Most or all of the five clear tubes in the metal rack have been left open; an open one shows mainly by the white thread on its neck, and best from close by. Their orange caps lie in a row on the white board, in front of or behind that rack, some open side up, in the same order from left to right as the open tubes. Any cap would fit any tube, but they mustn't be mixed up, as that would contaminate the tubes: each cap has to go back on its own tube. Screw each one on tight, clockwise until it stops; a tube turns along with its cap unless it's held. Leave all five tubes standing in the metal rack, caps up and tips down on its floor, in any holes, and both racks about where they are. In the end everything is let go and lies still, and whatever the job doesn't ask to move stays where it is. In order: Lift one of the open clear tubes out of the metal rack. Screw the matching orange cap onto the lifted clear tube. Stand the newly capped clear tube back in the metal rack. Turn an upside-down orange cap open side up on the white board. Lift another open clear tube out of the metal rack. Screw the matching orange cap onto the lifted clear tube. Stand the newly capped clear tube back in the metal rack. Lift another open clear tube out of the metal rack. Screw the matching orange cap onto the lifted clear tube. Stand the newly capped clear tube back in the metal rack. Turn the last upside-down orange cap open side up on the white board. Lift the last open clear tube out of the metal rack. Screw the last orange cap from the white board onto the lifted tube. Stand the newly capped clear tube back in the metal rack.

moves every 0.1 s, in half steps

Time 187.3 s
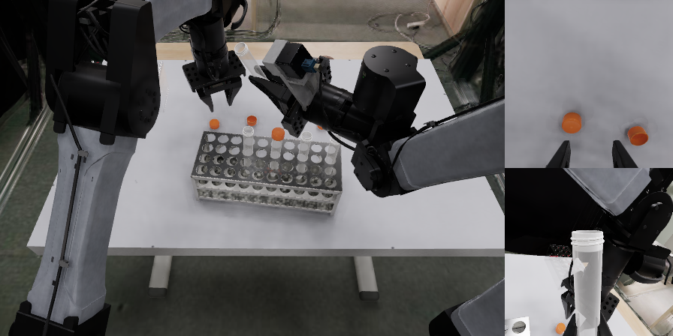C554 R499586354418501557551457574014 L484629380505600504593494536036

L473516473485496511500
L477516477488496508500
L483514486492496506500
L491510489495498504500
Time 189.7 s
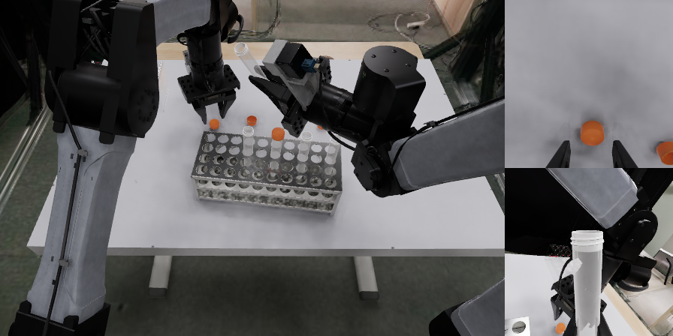C554 R499586354418501557551457574014 L480635376500600499592500539036

L501534497
L502526499
L503514501
L503506503
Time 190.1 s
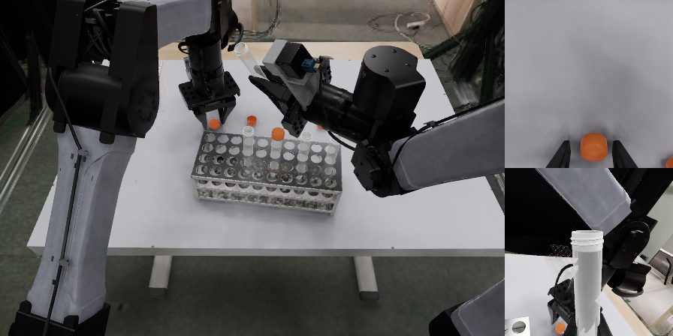C554 R499586354418501557551457574014 L480638376500600499592500539036

L502506499
L501506497497500499493
L500506496497500499493
L500504496497500499486
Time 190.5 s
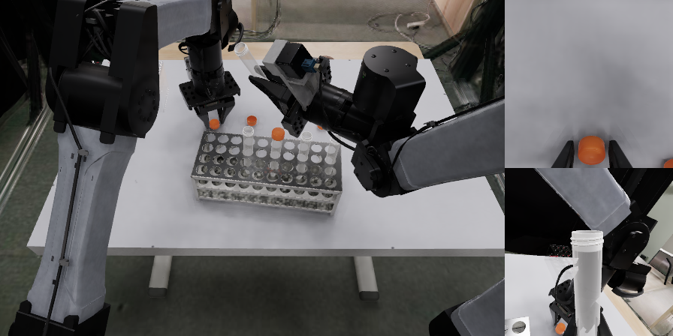C554 R499586354418501557551457574014 L480639377500600500592500539028

L501504497497500499486
L501502497497500499486
L501502497497500499488
L501502497497500499493
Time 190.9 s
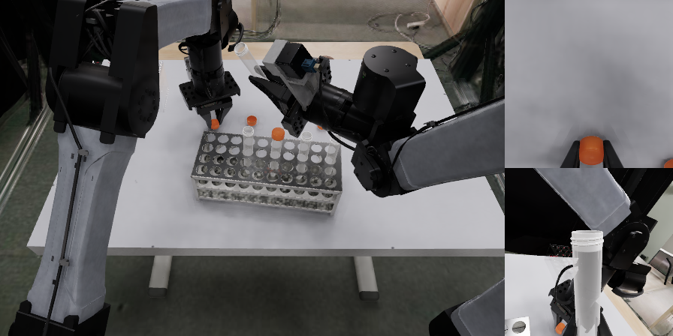C554 R499586354418501557551457574014 L480639377500600500592500539020

L501502497497500499493
L502476495497500499493
L502448495500498500490
L507416482505484496490
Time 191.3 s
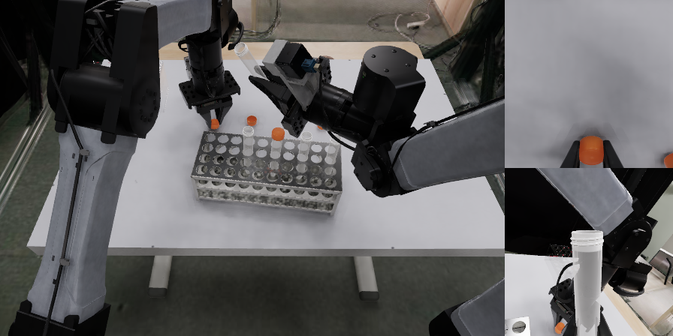C554 R499586354418501557551457574014 L480637376500600497592501540020

L513392475511472491490
L519372465515460485490
L526354464521456482490
L530354465522452479490
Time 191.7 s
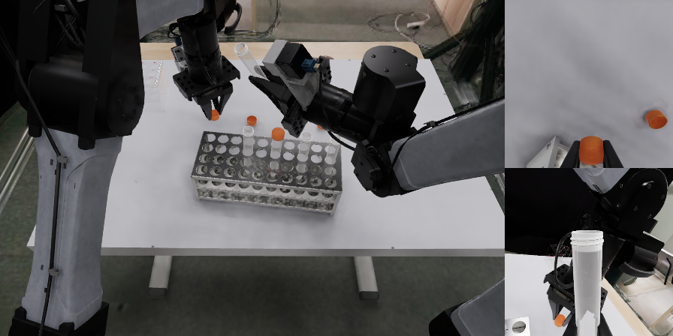C554 R499586354418501557551457574014 L482624371505600501583495556020

L530366460519452478490
L528378455514450478490
L525382454512450477490
L525378454511450475490
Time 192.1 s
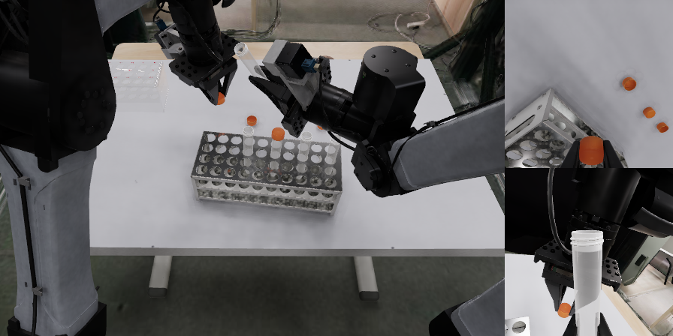C554 R499586354418501557551457574014 L485610365512599507569486571020

L525376452510450474490
L524376450510450474490
L524378446508452473490
L523380444507452471490
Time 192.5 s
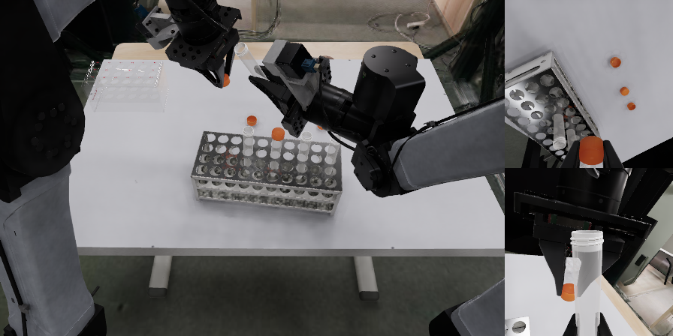C554 R499586354418501557551457574014 L488593358520597515545477586020

L523380444504452470490
L524376446503452468490
L525370447505452467490
L526384451505456467490
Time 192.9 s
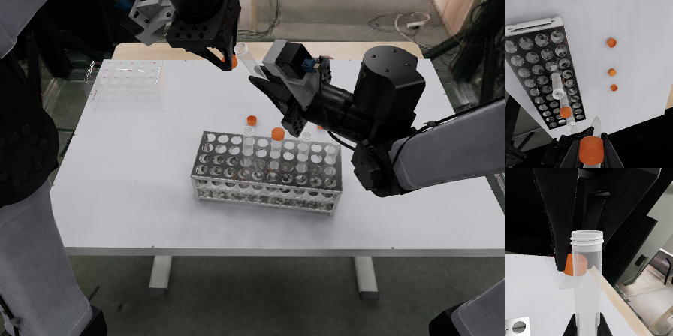C554 R499586354418501557551457574014 L492579352528594519521474594020

L527398453503458468490
L519426465502472475490
R499504498 L522442475504484481490
R499510498 L521448478508496483490
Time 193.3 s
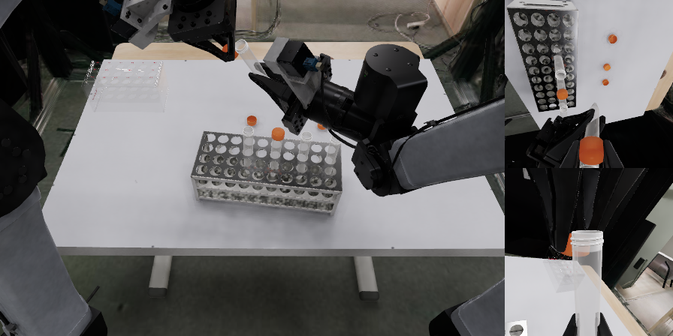C554 R499584354417499556551455574014 L492575350529593522503476597020

R500510500 L521448478511502484490
R500510500 L521448478513504485490
R500510500 L522448479513506485490
R500510500 L522450479511506486490
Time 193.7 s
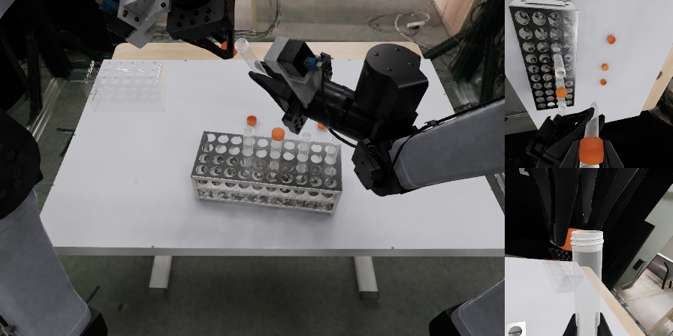C554 R499584354417498556551455573014 L492574350529593523501475597020

R500512500495502498490 L523460483509508485490
R496510495 L521474493506506489490
R496496495 L495504513
R498490496505498502490 L482522523500494509490
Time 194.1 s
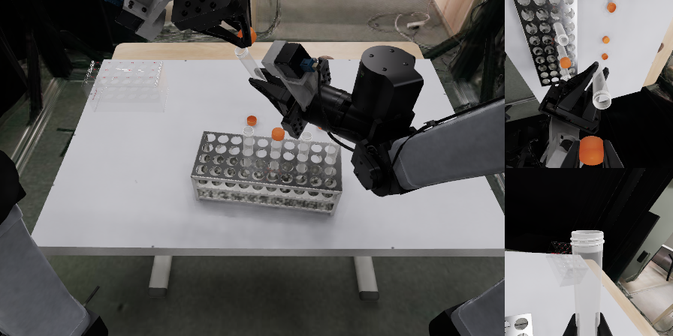C554 R499587354418503557551458575014 L498565344540588525505470595020

R501490497505500502490 L482524523500494509490
R501490497505500502490 L481524522498494510490
R501490497505500502490 L485522515497496508490
R501492497 L490518507499496507490
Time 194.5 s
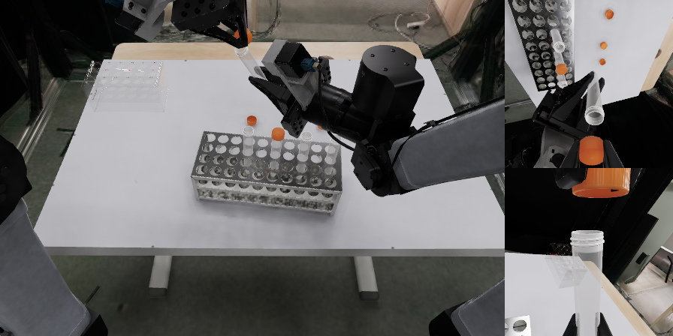C554 R499586354418502557551457575014 L497567347538589525504471596020

R501496497 L494508501
L495502498
L499496498
L500494496
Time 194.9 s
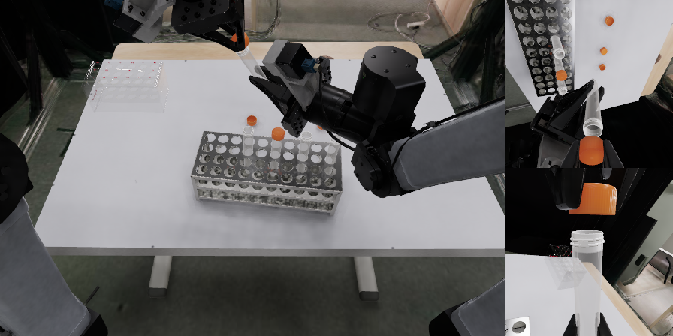C554 R499586354418501557551457574014 L496569347536590525503472596020

L500494496
L500496496
L500496496
L500494496
L501492497
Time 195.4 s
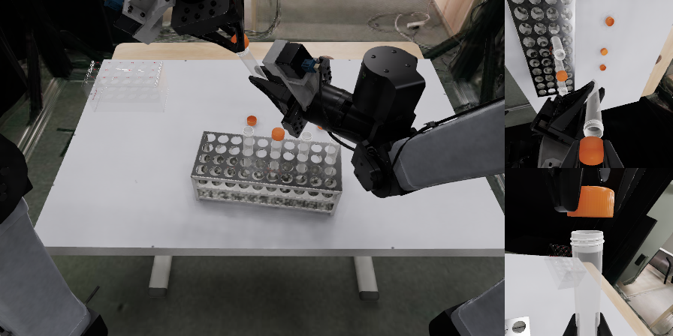C554 R499586354418501557551457574014 L496569347536590525503472596020

L501492497
L499496498
L500498500
hold
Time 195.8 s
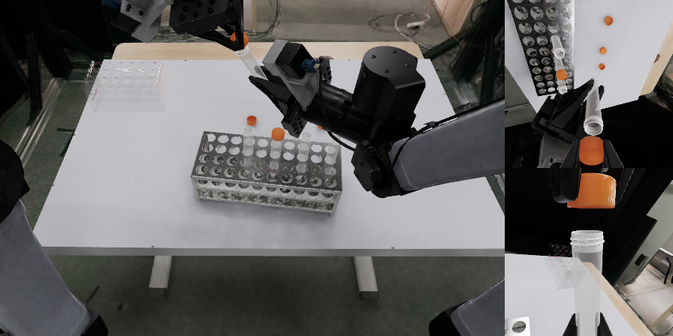C554 R499586354418501557551457574014 L495568347536590526503471596020

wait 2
R502496499
R505490498
R505490498
R505490498
R500488496
